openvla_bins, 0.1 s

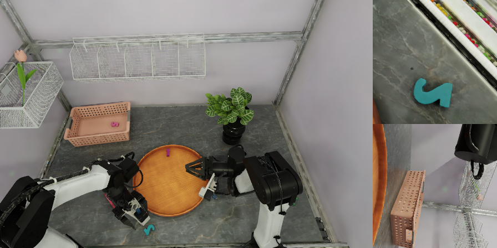R 10 170 837, -100 -1 9, -7 -55 -84, 34. L -165 343 784, 46 82 35, -66 57 -49, 58. Camera 876, -2 -64 -76

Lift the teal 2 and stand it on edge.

128 128 128 128 128 128 96 132 133 130 128 127 127 159
